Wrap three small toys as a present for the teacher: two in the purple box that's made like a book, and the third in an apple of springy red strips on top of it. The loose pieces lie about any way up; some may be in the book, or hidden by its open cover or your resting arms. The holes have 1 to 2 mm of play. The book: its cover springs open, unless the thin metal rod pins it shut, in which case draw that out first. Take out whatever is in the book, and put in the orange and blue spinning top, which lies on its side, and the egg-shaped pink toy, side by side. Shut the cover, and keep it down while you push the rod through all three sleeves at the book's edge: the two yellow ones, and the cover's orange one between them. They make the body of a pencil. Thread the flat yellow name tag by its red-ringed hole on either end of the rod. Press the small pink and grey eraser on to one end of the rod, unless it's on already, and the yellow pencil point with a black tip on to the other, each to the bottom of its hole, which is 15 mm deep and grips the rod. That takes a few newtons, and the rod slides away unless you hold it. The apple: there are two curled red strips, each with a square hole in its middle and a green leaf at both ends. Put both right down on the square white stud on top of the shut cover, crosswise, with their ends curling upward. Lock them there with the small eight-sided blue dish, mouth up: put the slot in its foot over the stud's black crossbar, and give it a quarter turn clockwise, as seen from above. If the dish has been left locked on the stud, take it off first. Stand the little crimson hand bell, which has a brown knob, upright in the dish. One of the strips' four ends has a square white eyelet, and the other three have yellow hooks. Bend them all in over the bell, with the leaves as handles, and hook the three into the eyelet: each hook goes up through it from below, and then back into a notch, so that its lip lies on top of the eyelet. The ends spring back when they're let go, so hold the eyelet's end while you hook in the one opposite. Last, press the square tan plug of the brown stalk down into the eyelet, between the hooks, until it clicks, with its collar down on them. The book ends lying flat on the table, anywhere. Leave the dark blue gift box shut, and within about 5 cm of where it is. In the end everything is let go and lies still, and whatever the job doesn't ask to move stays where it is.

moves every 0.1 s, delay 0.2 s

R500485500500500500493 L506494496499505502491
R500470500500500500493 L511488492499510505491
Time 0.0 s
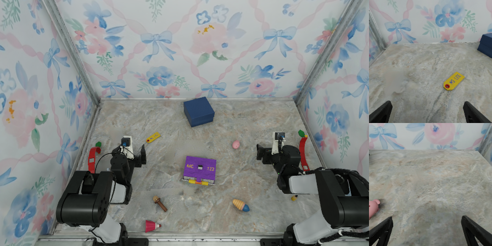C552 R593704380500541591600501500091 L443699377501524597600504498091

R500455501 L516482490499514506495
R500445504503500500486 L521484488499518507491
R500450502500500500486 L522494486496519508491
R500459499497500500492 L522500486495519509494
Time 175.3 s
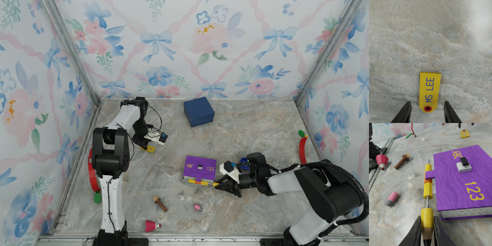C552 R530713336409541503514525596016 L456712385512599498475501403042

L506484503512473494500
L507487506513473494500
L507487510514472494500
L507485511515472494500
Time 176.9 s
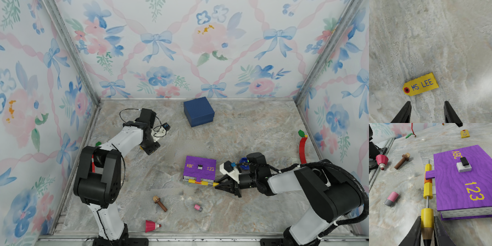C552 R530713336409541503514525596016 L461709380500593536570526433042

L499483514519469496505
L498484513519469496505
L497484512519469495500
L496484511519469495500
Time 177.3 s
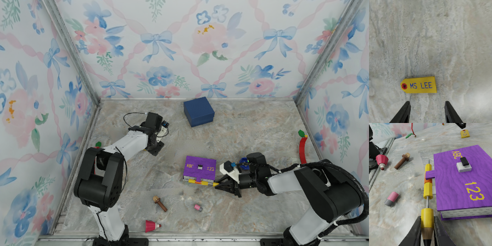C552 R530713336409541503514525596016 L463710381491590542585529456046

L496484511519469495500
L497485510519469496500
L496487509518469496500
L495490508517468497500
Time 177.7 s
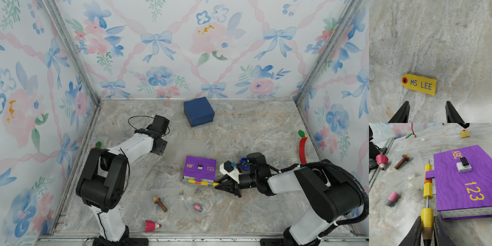C552 R530713336409541503514525596016 L463709381481586548594530483046

L495493508516468497500
L495493508515469497500
L495491507515469497500
L494491506515469497500
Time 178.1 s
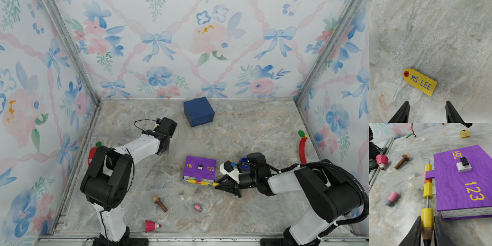C552 R530713336409541503514525596016 L464709381470582549595528511046

L494492505515470498500
L494495503514470499500
L493495501513470499500
L493495501513471499500
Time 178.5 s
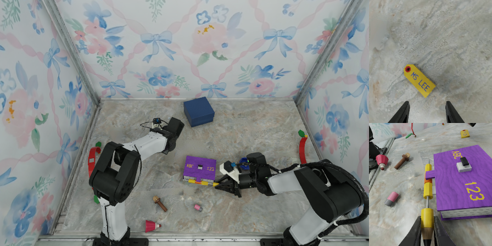C552 R530713336409541503514525596015 L465709382460579547589523539046

L492495499513471500500
L492496498512471500500
L493497498512472500500
L492498497511472501500
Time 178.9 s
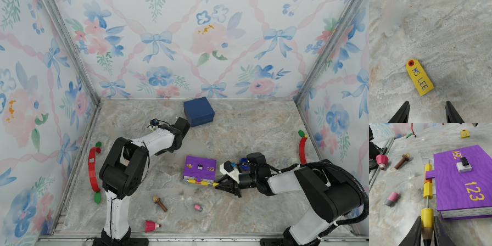C552 R530713336409541503514525596015 L466710382450577541576516563046

L492498496511472501500
L492499495510472502500
L492500494510473502500
L492501493510474502500
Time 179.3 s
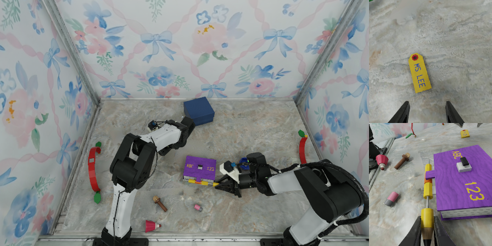C552 R530713336409541503514525596015 L467712383443575533557507582046

L491500493507481503500
L490497494505488504500
L491495495503494505500
L492494497502498505500
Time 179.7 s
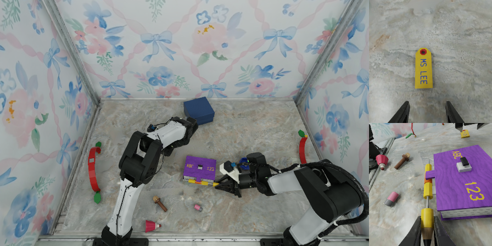C552 R530713336409541503514525596015 L467713382438575525538500592046

L493494499501499505500
L493495500501500505500
L494495500500500504500
L496497500
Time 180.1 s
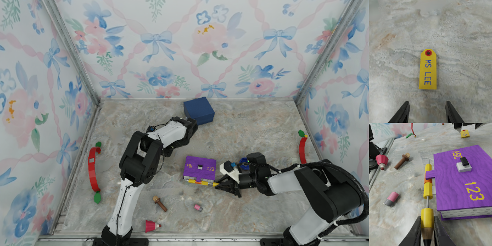C552 R530713336409541503514525596015 L466713381437573525536500593046

L497499500
hold
hold
hold
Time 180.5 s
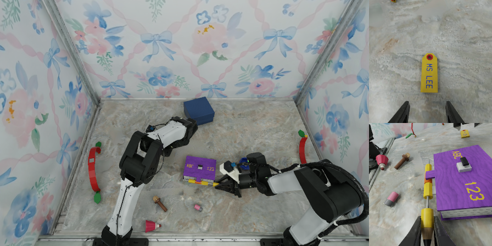C552 R530713336409541503514525596015 L465712381435572525536500593046

hold
L493507503
L487512505
L487514506
L484516506501500500500
L487514507
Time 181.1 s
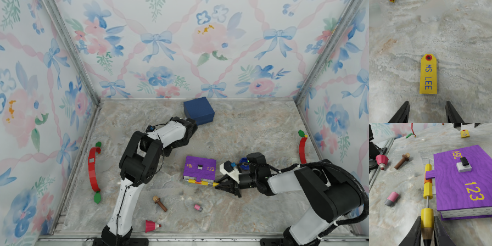C552 R530713336409541503514525596015 L464713382435572525536501593046

L489513506
L493510506
L493509506
L492509505
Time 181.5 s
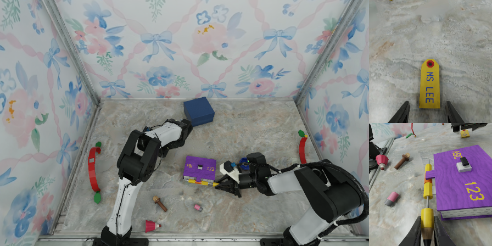C552 R530713336409541503514525596015 L460717383435571525536500593046

L491510504
L491511503
L493509503
L495508502
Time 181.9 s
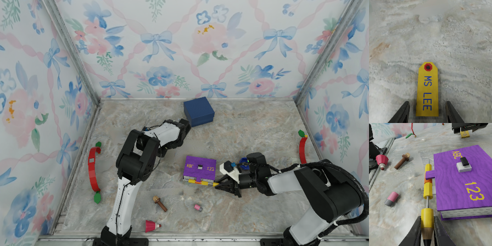C552 R530713336409541503514525596015 L459718384435572525536499593046

L496506501
L496505500
L496505500
L496505500
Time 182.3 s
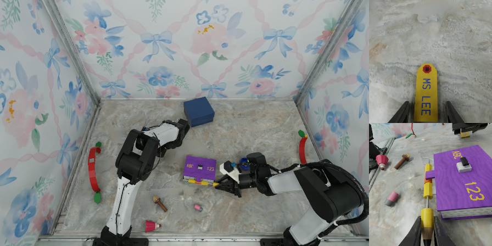C552 R530713336409541503514525596015 L459719385435572526536499593046

L496503500
L498502501
hold
hold
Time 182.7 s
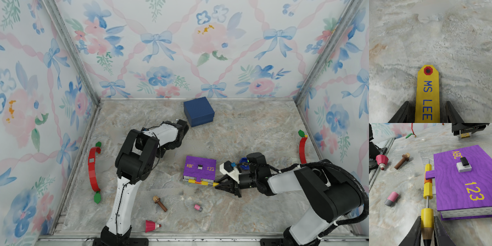C552 R530713336409541503514525596015 L457720384435571526536500593046

hold
hold
L500501500500500499477
L500501499500500499477
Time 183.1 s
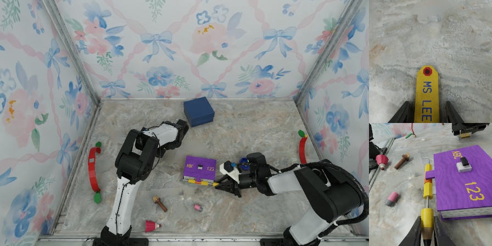C552 R530713336409541503514525596015 L457720385435571526537500593046

L501501500500500499486
L502501500500500498494
L502500499500500498494
L502500500500500498495
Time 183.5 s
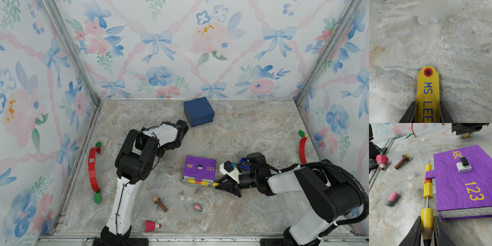C552 R530713336409541503514525596015 L457720385434570526537500593029

L502500500500500498505
L502500500
L502501500
L502501499
L502500499
L502500499
L502501499
hold
L503493499
L505486499
L505479499499501499500
L504473499
L506464497500501498500
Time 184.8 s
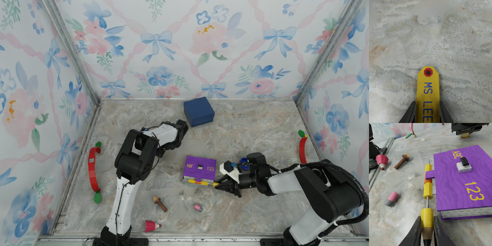C552 R530713336409541503514525596015 L457720384435571526537500593029

L507456495500501496500
L510451489500501490500
L513450483499500484500
L516457478498501480500
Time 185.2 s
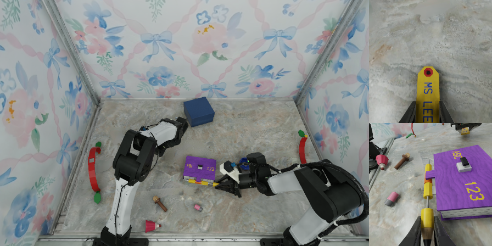C552 R530713336409541503514525596015 L459714383440576524536499593029

L518466474496502478500
L518478471494502478500
L518485469493502477500
L518488470493502477500
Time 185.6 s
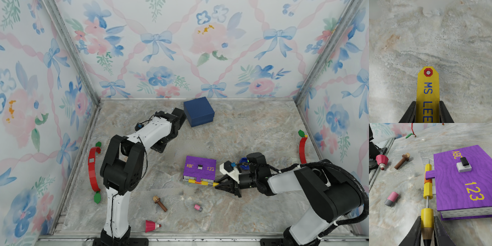C552 R530713336409541503514525596015 L465703377460589524535491593029

L519488471494502476500
L521487474496502475500
L522487475497501474500
L524488477498501473500
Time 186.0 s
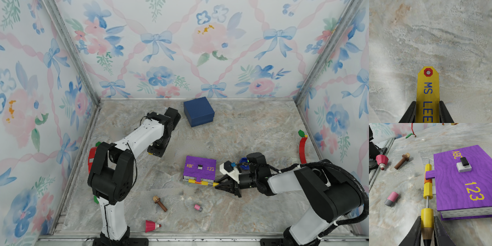C552 R530713336409541503514525596015 L470702367483597515533491594029

L525489478498501473500
L526490479498502473500
L526491480498502473500
L526491480499502472500
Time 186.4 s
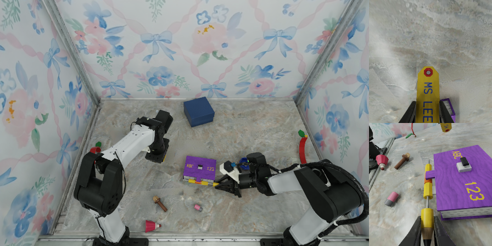C552 R530713336409541503514525596015 L475701358509599510530488595029

L527491480499501472500
L528491481499501471500
L529491482500501471500
L527493485500501472500
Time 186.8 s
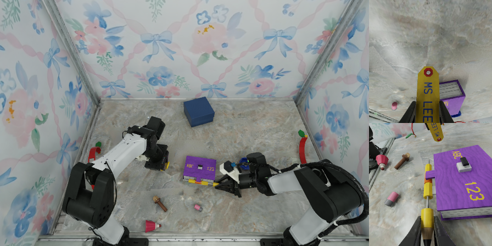C552 R530713336409541503514525596015 L480702350534594505526486595029

L525493488500500475500
L522492493501500478500
L520491496502500482500
L516491499502500485500
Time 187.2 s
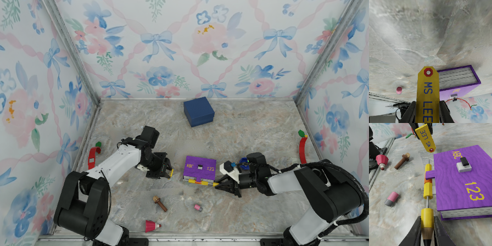C552 R530713336409541503514525596015 L486704343554584501523484596029

L514491500502499487500
L512492500502499488500
L511493499502499489500
L511493500502499489500
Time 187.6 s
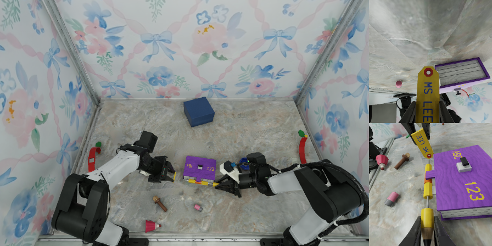C552 R530713336409541503514525596015 L489705340564577500521482596029

L510492502502499491500
L509491504502500493500
L507489505502500495500
L506490505502500496500
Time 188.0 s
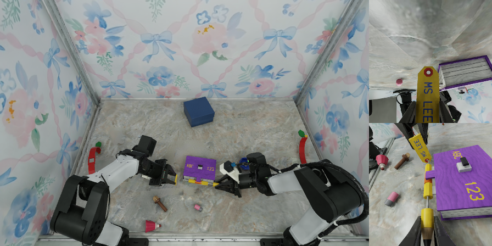C552 R530713336409541503514525596015 L490706339568573500519481596029

L505491504501499497500
L504491504501499497500
L503492503
L503493503
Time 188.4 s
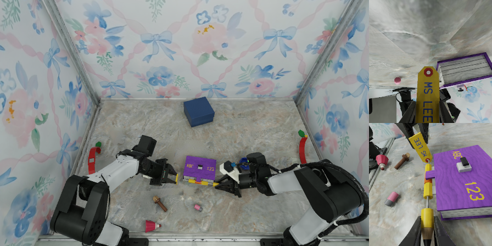C552 R530713336409541503514525596015 L491705339570571501518481596029

L502494503
L501496503
L501496503
L501497503
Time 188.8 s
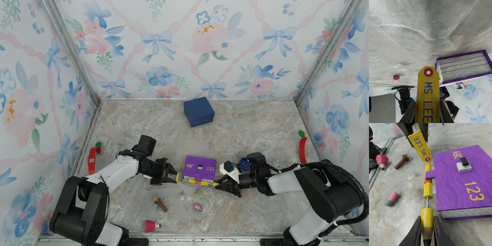C552 R530713336409541503514525596015 L491704339571571501518481596029

L501498502
L500500500
hold
hold
